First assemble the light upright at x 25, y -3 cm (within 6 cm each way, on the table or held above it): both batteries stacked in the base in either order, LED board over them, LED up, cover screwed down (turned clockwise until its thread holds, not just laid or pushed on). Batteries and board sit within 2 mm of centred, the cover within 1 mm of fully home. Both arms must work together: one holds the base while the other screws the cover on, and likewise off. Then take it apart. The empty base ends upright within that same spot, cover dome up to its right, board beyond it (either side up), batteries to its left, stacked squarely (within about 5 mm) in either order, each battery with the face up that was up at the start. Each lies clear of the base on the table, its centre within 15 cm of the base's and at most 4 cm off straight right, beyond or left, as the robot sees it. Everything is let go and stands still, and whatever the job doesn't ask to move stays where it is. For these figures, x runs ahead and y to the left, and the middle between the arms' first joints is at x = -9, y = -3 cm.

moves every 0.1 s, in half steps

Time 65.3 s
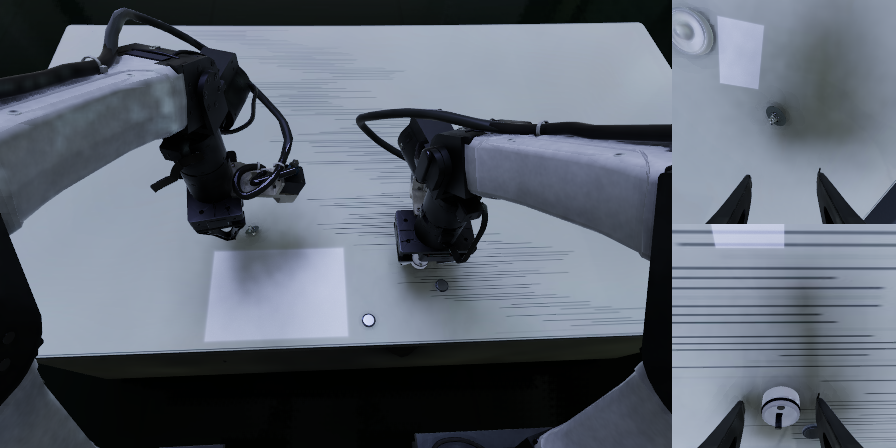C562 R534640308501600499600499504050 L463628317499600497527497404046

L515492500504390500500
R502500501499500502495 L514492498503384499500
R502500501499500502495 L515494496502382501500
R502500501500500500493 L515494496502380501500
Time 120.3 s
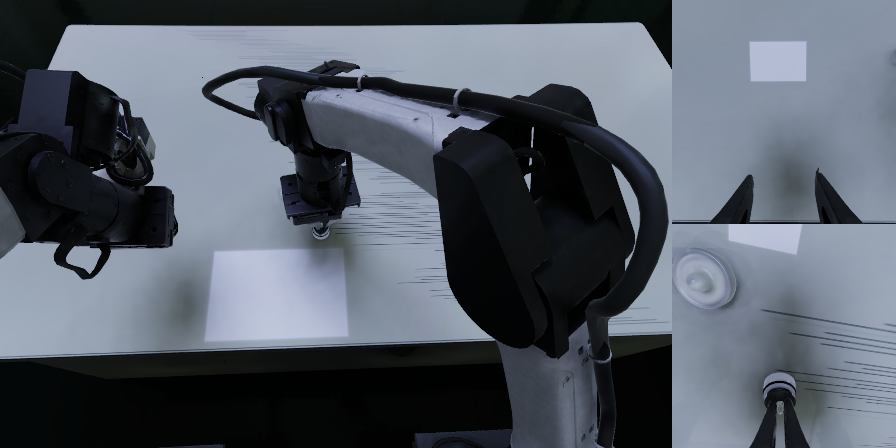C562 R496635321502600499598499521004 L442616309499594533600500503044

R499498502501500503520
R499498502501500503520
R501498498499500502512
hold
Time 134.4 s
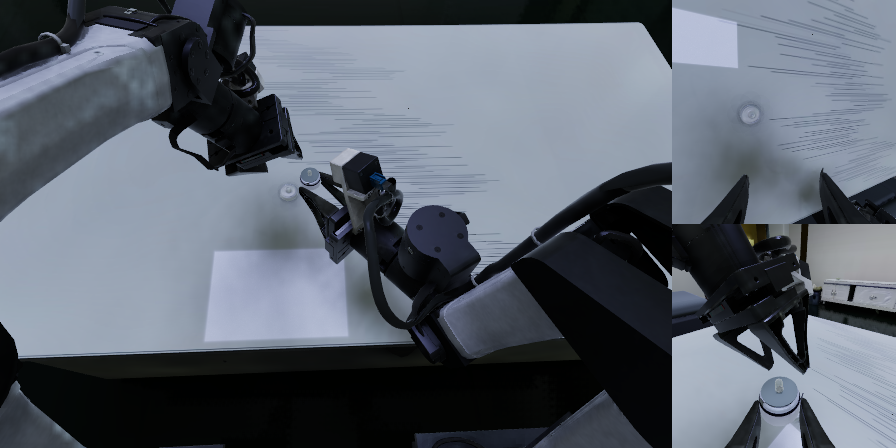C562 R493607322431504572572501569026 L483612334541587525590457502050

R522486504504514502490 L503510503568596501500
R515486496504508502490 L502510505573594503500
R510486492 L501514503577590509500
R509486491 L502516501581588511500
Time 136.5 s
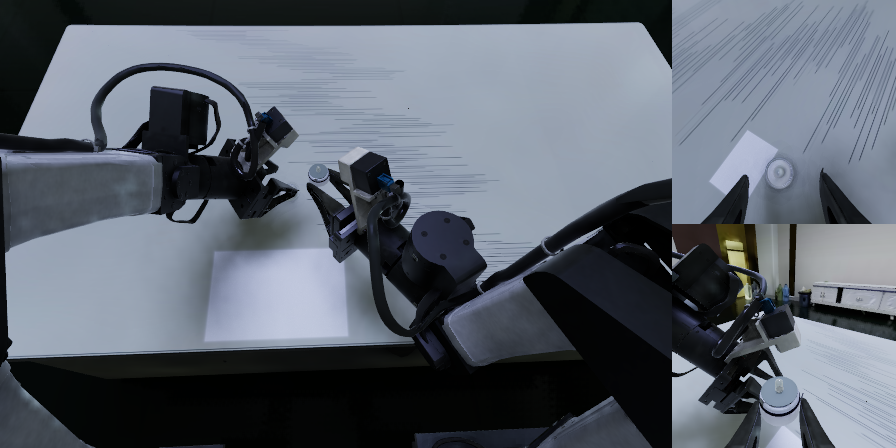C562 R495605322434502575576500566026 L482630338564565542555499417050

L508534515
L510546511
L510542507
L508530506
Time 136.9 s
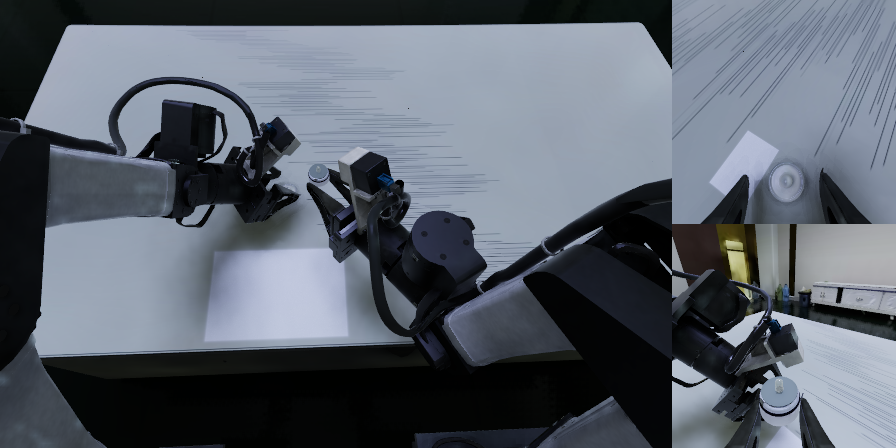C562 R495605322434502575576500566026 L482637340564565542555499417050

L507528503
L507520499
L508512497
L508504497
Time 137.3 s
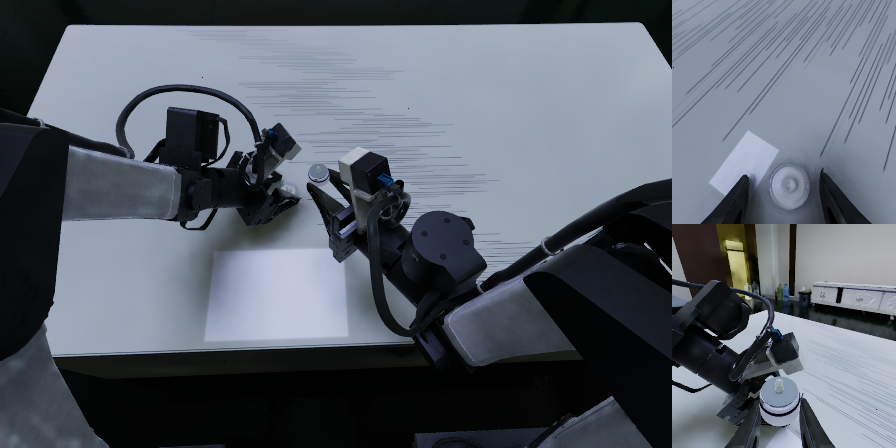C562 R495605322434502575576500566026 L482640340564565542555499417050

L507502499
L505502498499498502495
L505502498497498501495
L505502498497498501494
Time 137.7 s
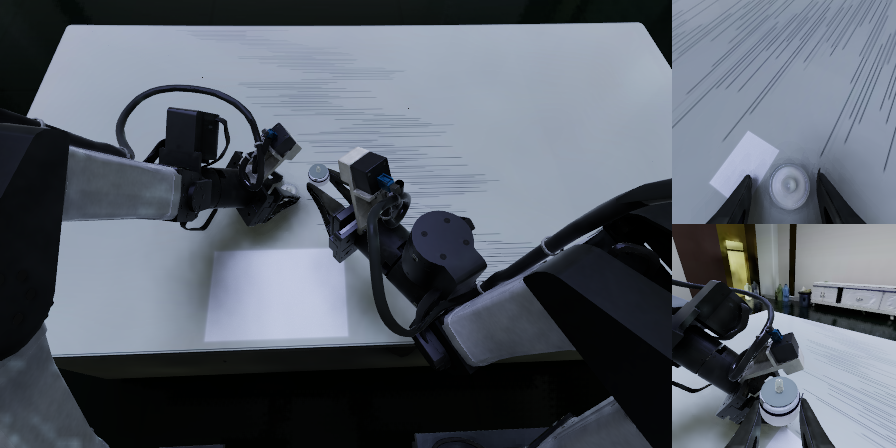C562 R495605322434502575576500566026 L482640340564565542555499417045

L504502500499498502494
L503500499499498502494
L500500500499498502494
L499500502499498502494
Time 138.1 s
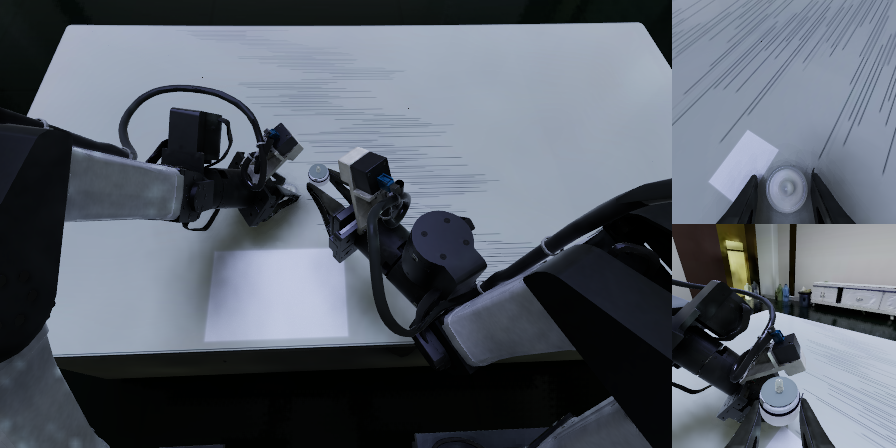C562 R495605322434502575576500566026 L483640340563565542556499417036

L499500502500500500494
L500500500500500500494
L500500500500500500494
L500500500500500500494
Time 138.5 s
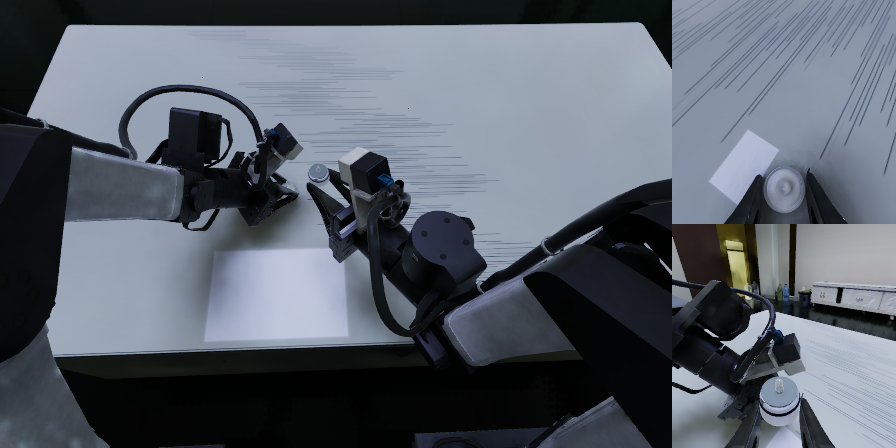C562 R495605322434502575576500566026 L483640340563565542556499417030

L500500500500500500495
L500500500500500500495
L500474496500500500507
L500450491
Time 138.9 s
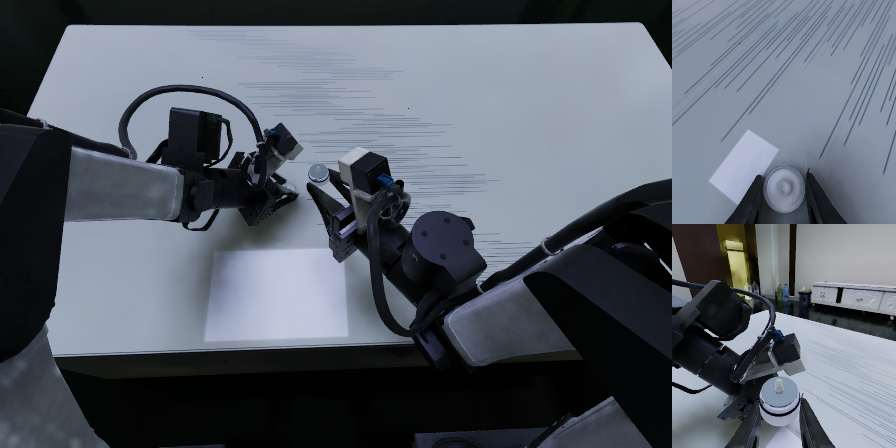C562 R495605322434502575576500566026 L483640339563566541556498417030

L496406465
L497368450509498500500
L495346429514496498500
L495348421514496498500
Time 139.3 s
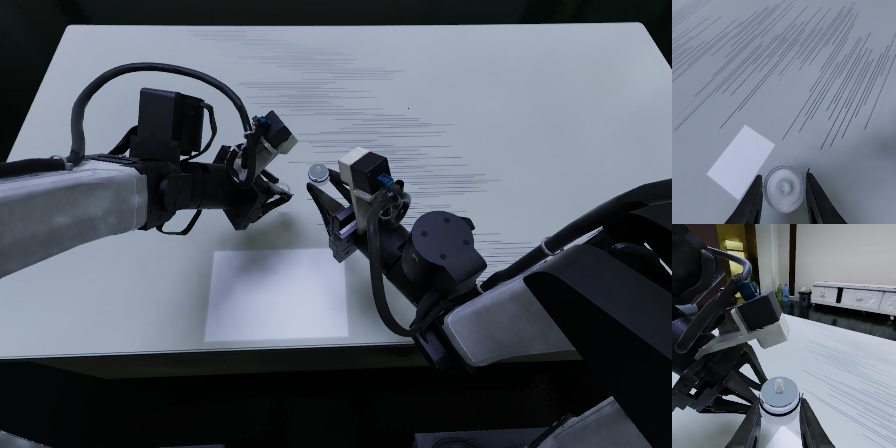C562 R495605322434502575576500566026 L482622328562567541557497418030

L492364408508496497500
L490372407507496499500
L516380441507496499500
L541386477510496498500
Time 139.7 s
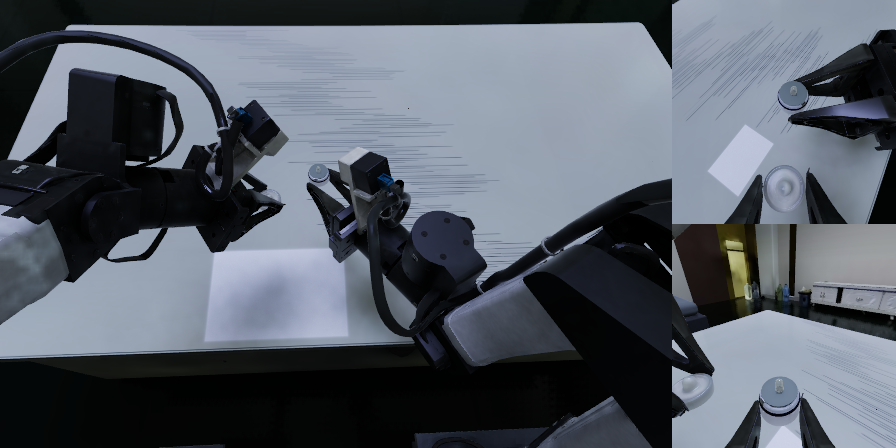C562 R495605322434502575576500566026 L483603313562567541557497418030

L552414517507496499500
L547432537507494499500
L526456534505492498500
L508480521503494499500
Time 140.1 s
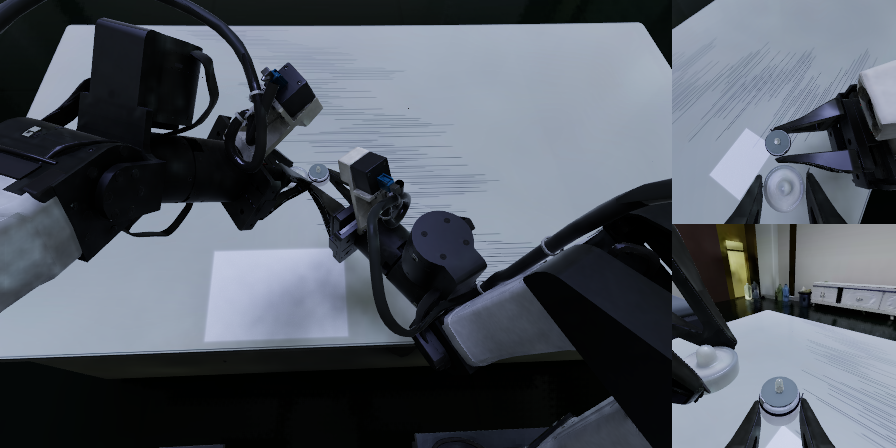C562 R495605322434502575576500566026 L490595316561566543558499419030

L499482513
L499478511
L501478512
L501478512
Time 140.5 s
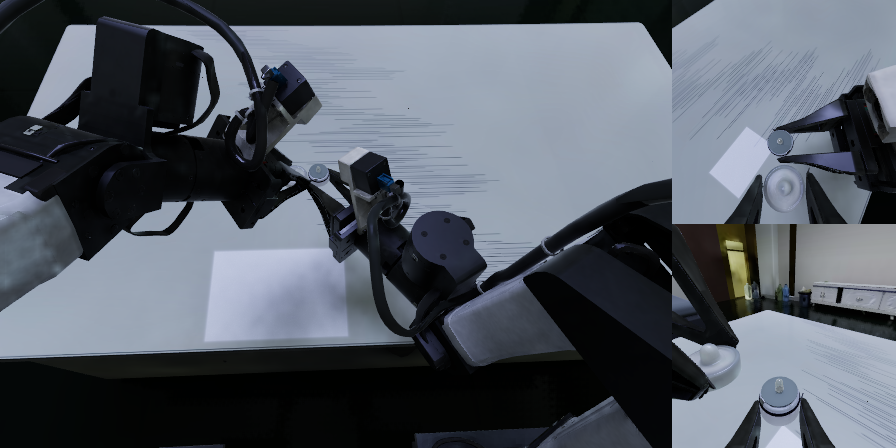C562 R495605322434502575576500566026 L490595317561566544559499419030

L500482509
L500488504
L498494504
L499494502
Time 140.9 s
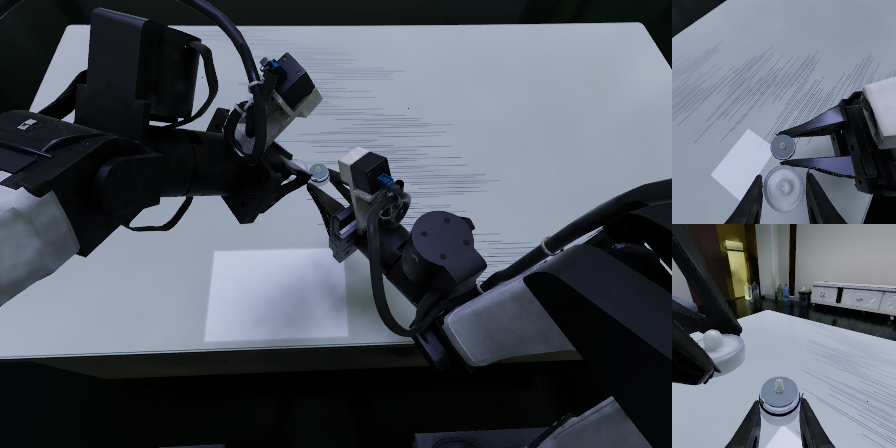C562 R495605322434502575576500566026 L490593317561565544559500419030

L499496502
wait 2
L513498510
L527498522
L535504529
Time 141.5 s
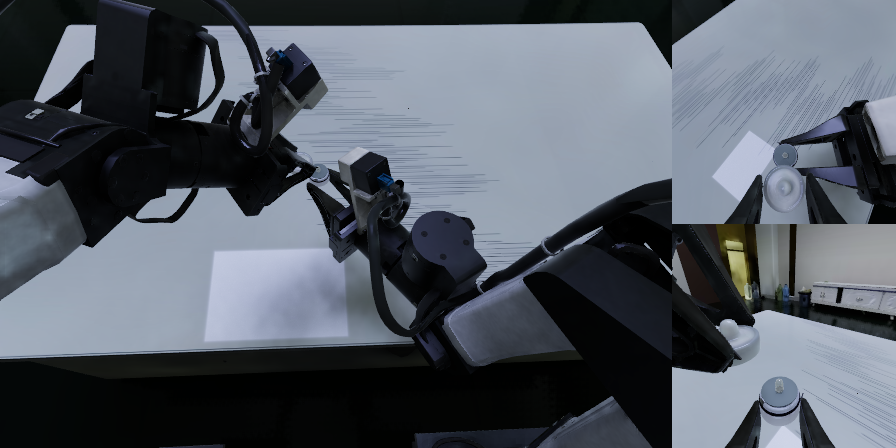C562 R495605322434502575576500566026 L492592320562565545559500419030

L538512528
L525522518
L513528510
L505534503
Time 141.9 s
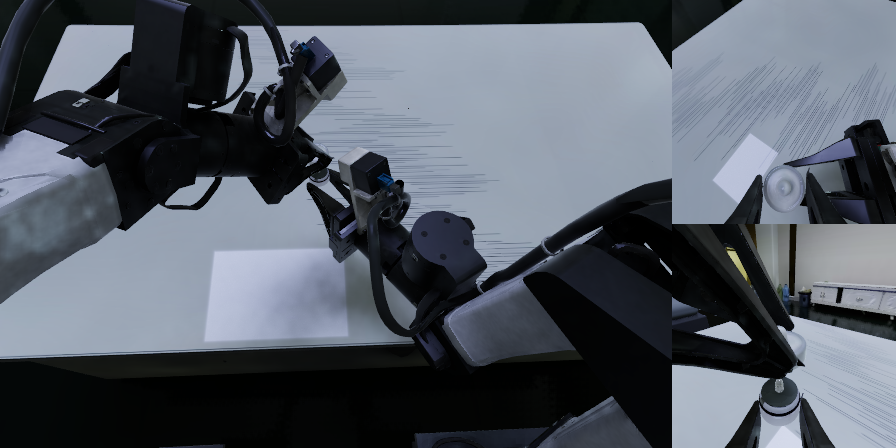C562 R495605322434502575576500566026 L496593324562563546559502419030

L502544496
L499552488490500502500
L500554487489500504500
L500548487492500503500
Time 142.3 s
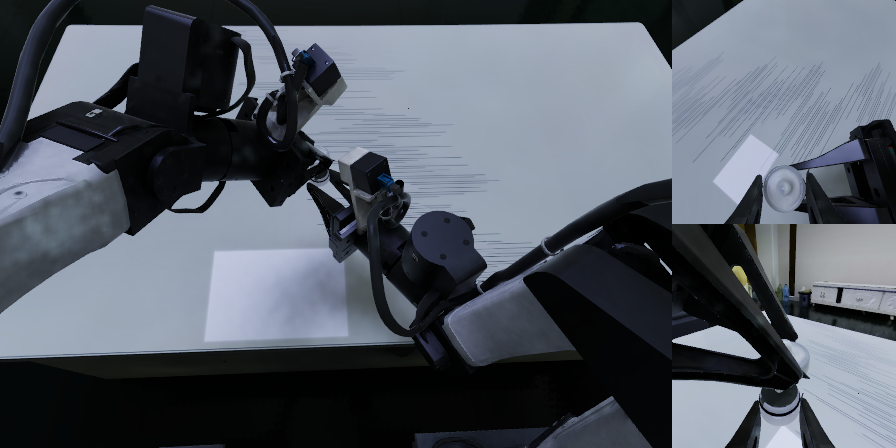C562 R495605322434502575576500566026 L496596324562563547559502420030

L499546488492500503500
L500542487492500503500
L500536487492500503500
L500532487492500503500
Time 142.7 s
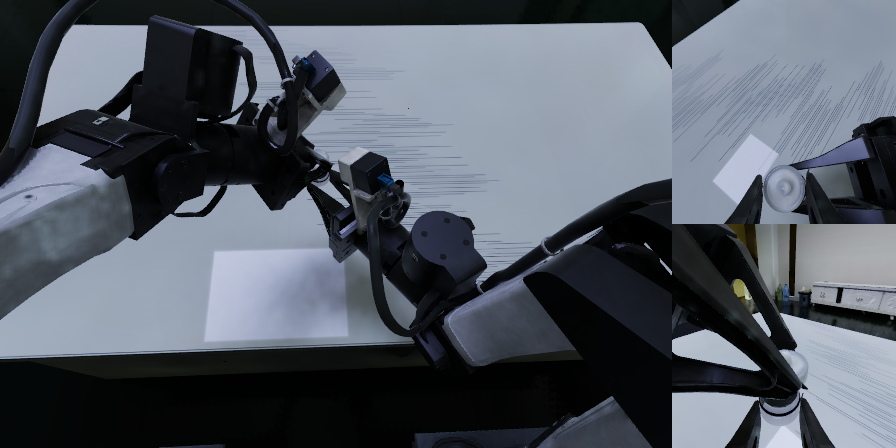C562 R495605322434502575576500566026 L496597324562563547560501420030

L500530487492500503500
L501530487493500501500
L501530487493500501500
L500524491
L496518494
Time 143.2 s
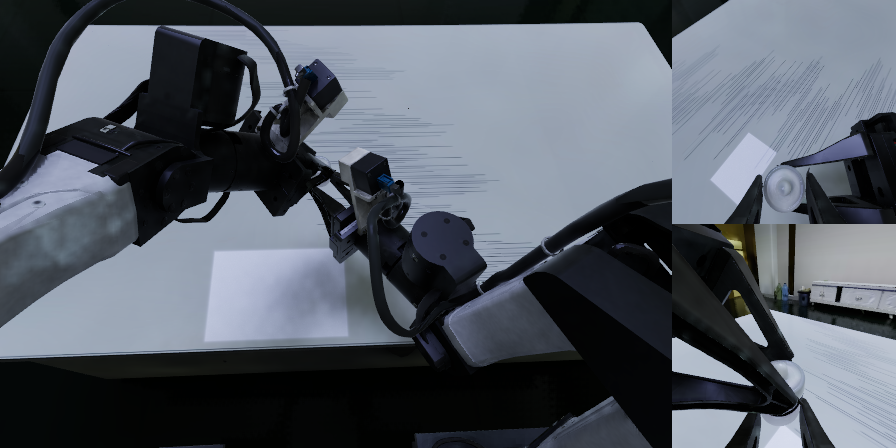C562 R495605322435503576576500565026 L497599323562564545559500419030

L497516497
L496510500
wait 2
R501496503
hold
R501496503
R501498503502498501490 L500502500502502501500
R501498503502496501490 L500502500500504500500
R498498499500492500490 L501502498500510500500
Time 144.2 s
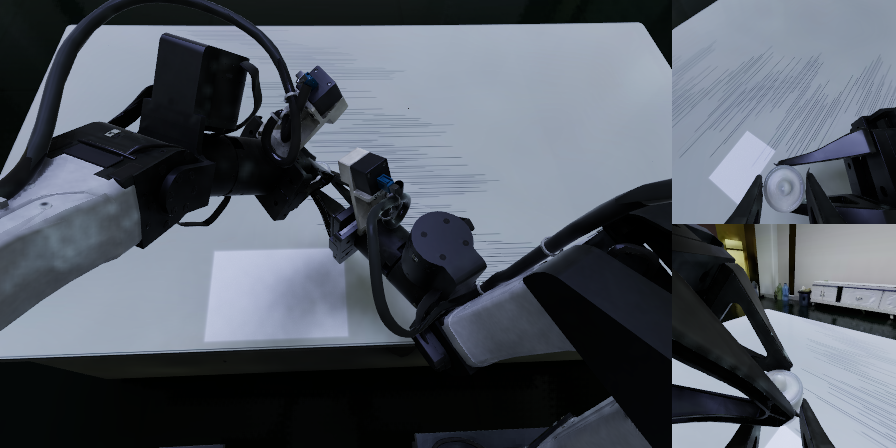C562 R495605321434503575575501566026 L497601322562565544559499419030

R496500498500486500490 L501502498499514502500
R496500498500484500490 L501502498500518500500
R494498499502482501490 L502500501500520500500
R494498499502480501490 L500500500500520500500
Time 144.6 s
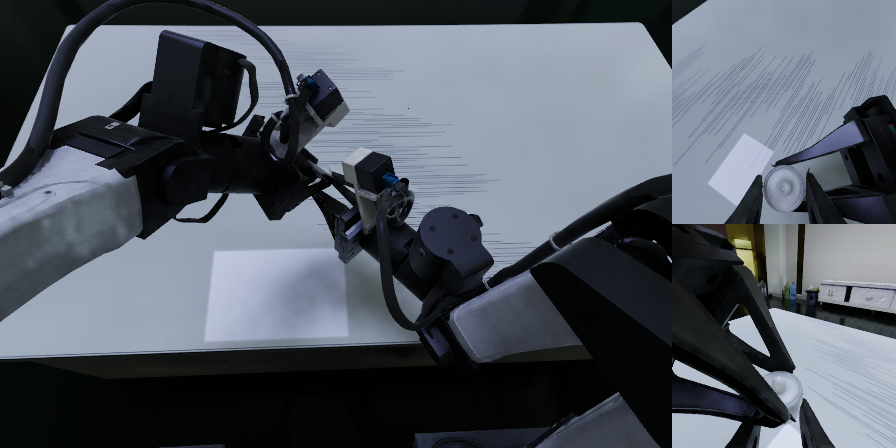C562 R496606321430503571571501570026 L497602322565565539553499415030

R493498501502480501490 L499500502502520501500
R492496503502480501490 L498496504502520501500
R491494505504480502490 L498494504502520501500
R491494505504480502490 L497494505504520500500
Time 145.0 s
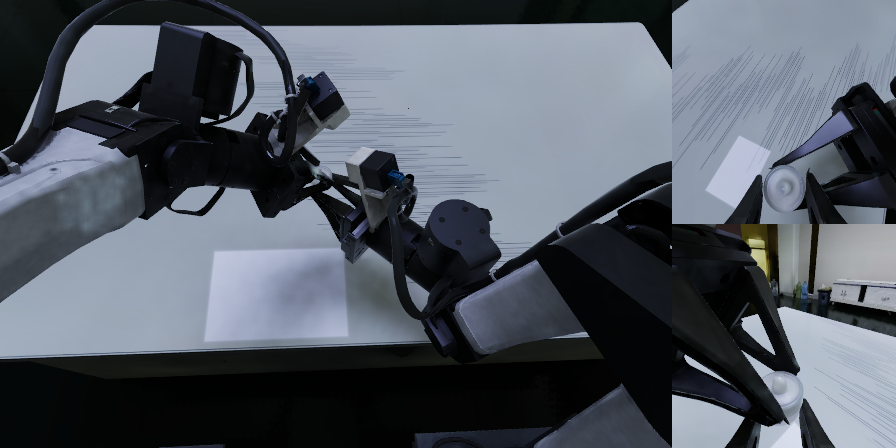C562 R496606321424504565565502576026 L497602321568566533545498411030

R491496505504482502490 L498496504504520500500
R491494505504484502490 L498494504504516500500
R493492506504488502490 L498494504504514500500
R493492506504490502490 L498492504503510499500
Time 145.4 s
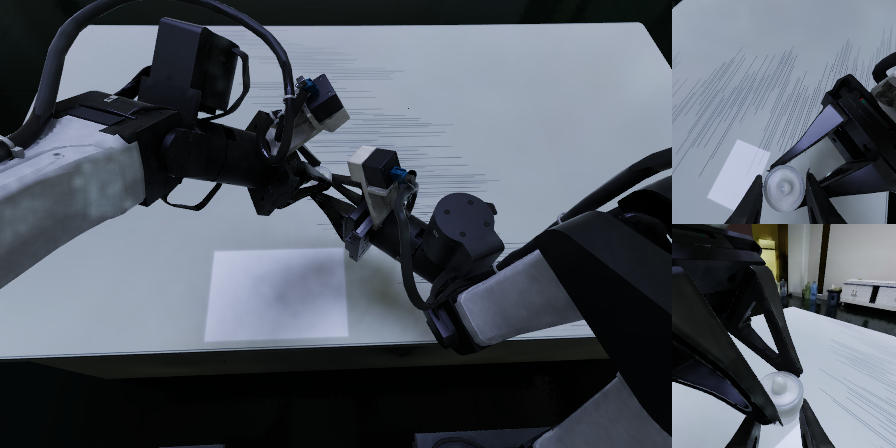C562 R495607321420503561561502580026 L497602321570565528539499408030

R493492506504494502490 L498494504502506501500
R493494506502494501490 L497494505
R495492506 L499494506
R496494505 L500496504
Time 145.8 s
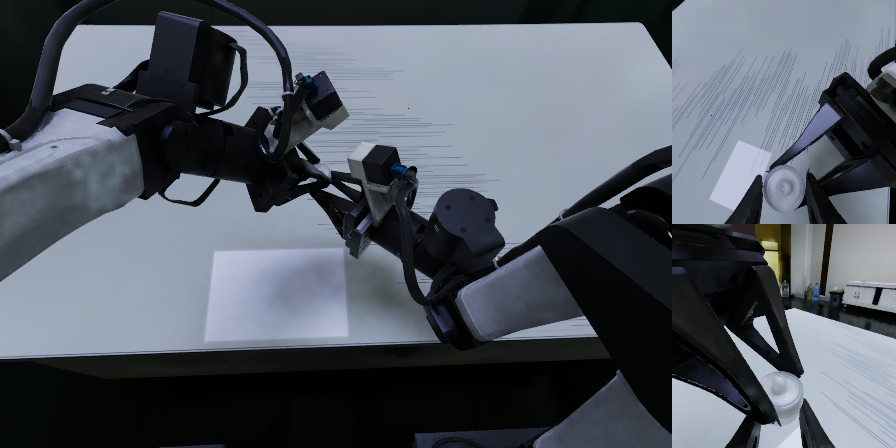C562 R495606321419502559559502580026 L497602322570565528537500407030

R496498500
R496500500
hold
hold
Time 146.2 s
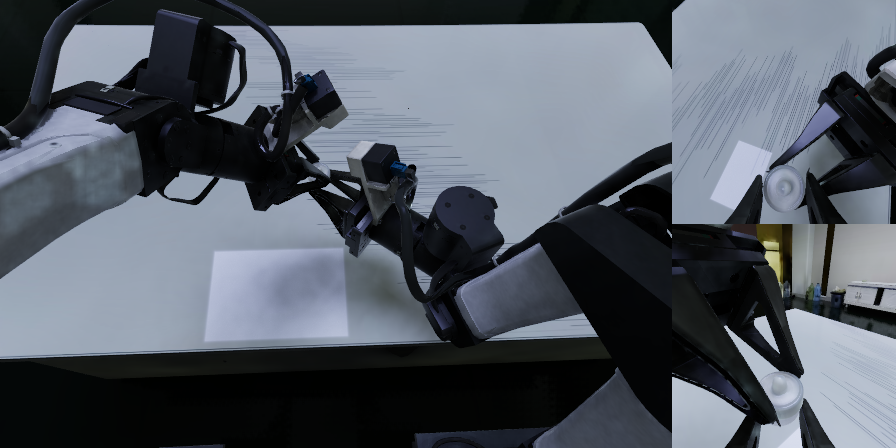C562 R495606321419502559559502581026 L497602322570565528537500407030

hold
hold
L501500498498502499500
R500500500502496501490 L501498498499506497500
R500500500502492501490 L501500498501510498500
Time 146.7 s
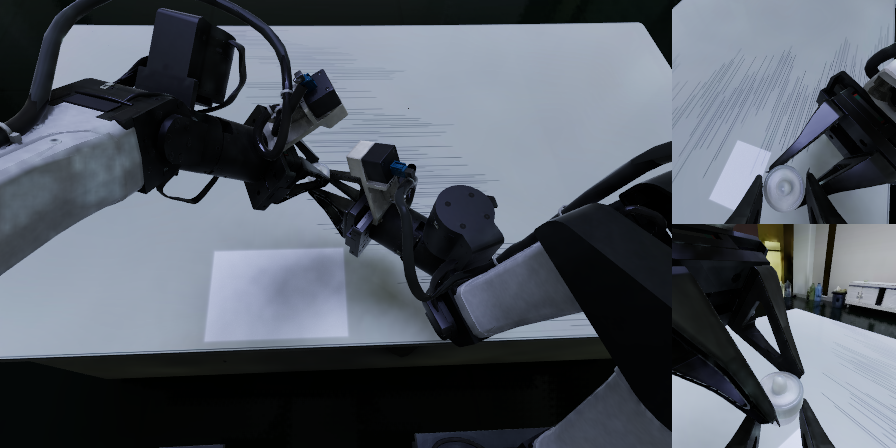C562 R495606321418502557558502582026 L497602322571566527536499407030

R499500497500486500490 L501500498501516498500
R499500497500484500490 L503498497501520498500
R499500497502482501490 L503498499503522499500
R500502496500480500490 L503500499504524500500
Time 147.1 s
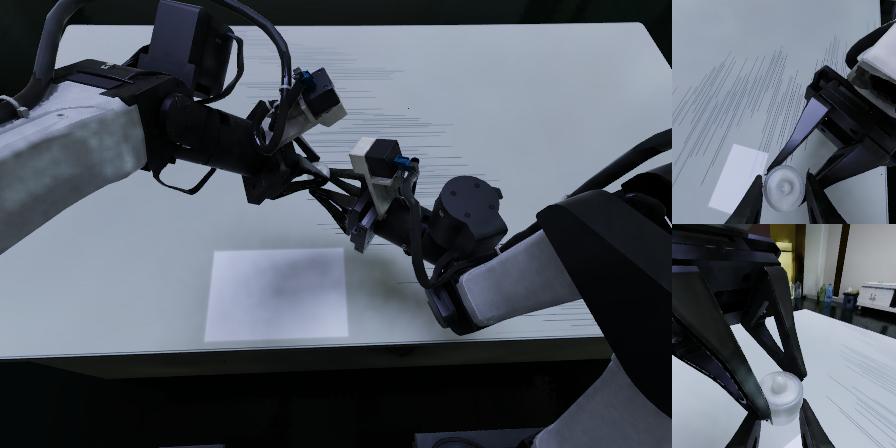C562 R495606322414502551551502586026 L497602322573566520528498404030

R498502495500478500490 L503500497505526498500
R498502495500478500490 L503500497505526498500
R498502495500478500490 L502502496505526498500
R498504495500480500490 L503502497505526498500
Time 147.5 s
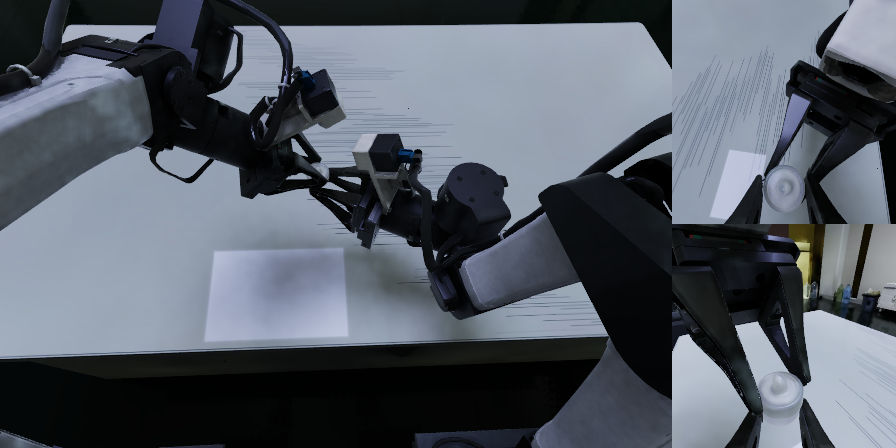C562 R494606322409502540540502591026 L497602322575566510516497401030

R500502496500480500490 L503502497505526498500
R499504497500480500490 L503502499505526498500
R499504497500480500490 L504502500505526498500
R499504497500482500490 L504502500508526497500
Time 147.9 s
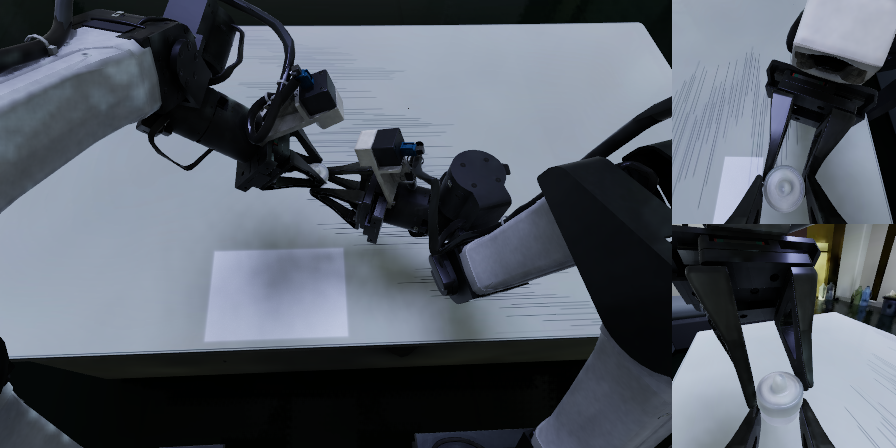C562 R494606322405501530530502595026 L496602322576565500504496400030

R502504496500482500490 L504504500508524497500
R500504496500480500490 L503504499507524499500
R500504496498480499490 L503504499505524498500
R502506496498480499490 L502506501505526498500
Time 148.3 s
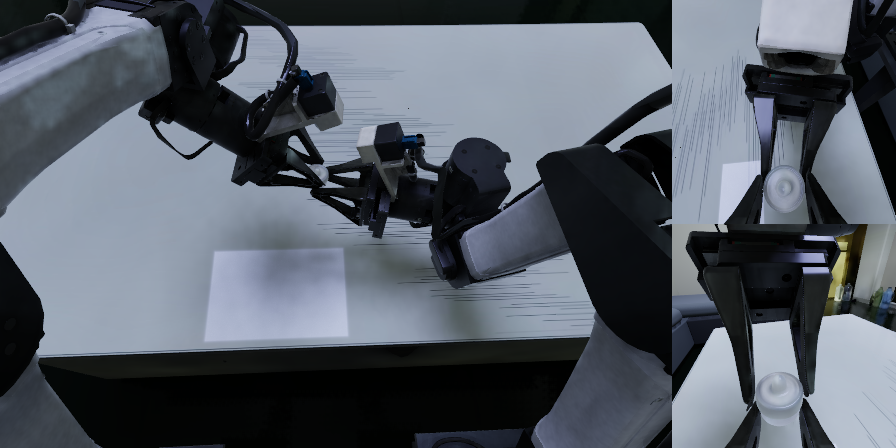C562 R494607321402501519519502598026 L496602322575565491492496400030

R501506498500482500490 L504506502508526497500
R501506498500482500490 L504506502508526497500
R501506498498482499490 L502506501507524499500
R501504498498484499490 L503506503508524497500
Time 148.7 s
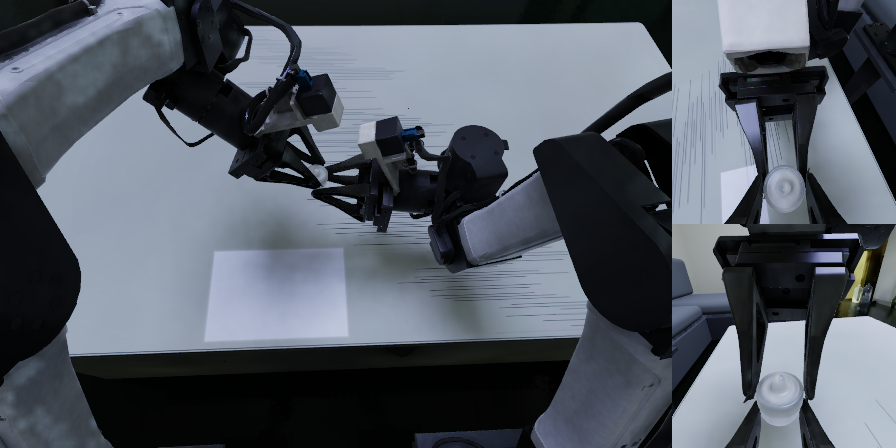C562 R494607321400500508508502600026 L496603321574565482480496402030

R503504499500486500490 L503506503508522497500
R503506499500490500490 L503508503507518499500
R501506498500492500490 L501508503507514499500
R501506498 L502506501504510500500
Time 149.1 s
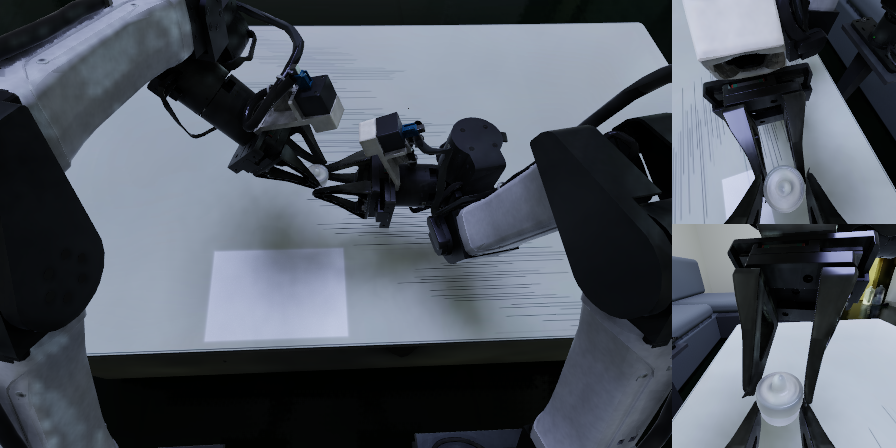C562 R494607321400500503503502600026 L496603322573564477472497404030

R501506498 L501506503504508500500
R501506498 L501506503504506500500
R501506498 L502506501504504500500
R501504498 L502506501
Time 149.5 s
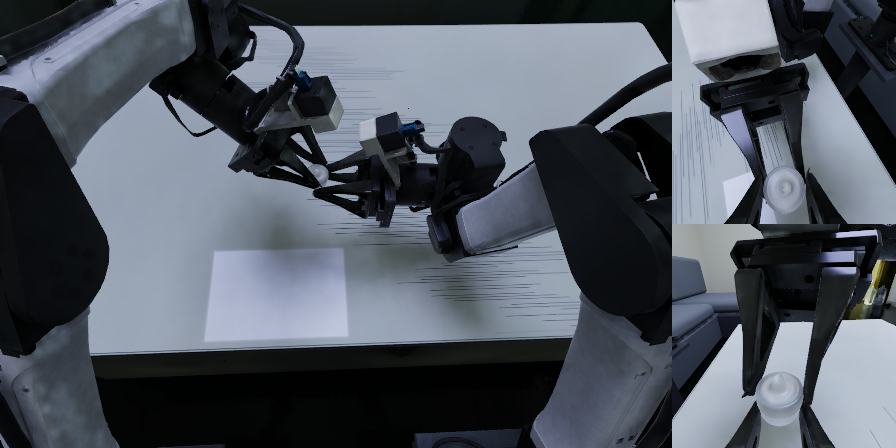C562 R494607321400500502502502600026 L496603322573564476470498404030

R501504498 L500504500
R502504496 L501504498
R502504496 L501504498
R501504498 L501504498
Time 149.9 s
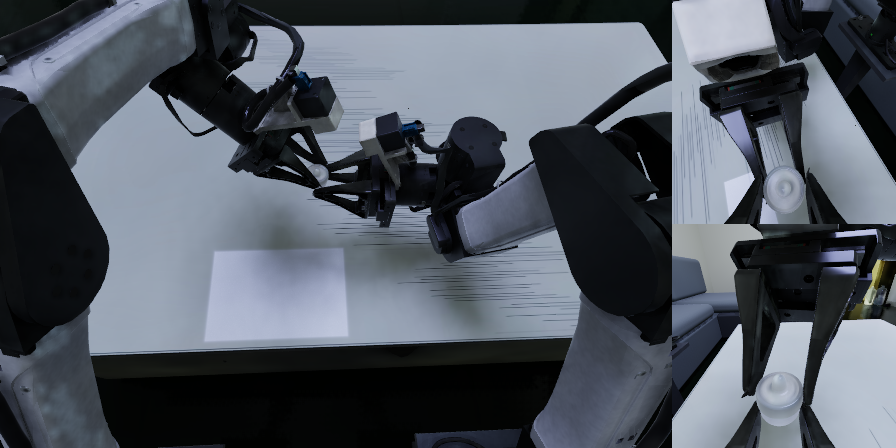C562 R494607321400500502502502600026 L497603322573564476470499405030

R501504498 L500504500
R501504498 L500504500
L500504500
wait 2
L498494499501500503504
L498484499
L498484499
L499484502
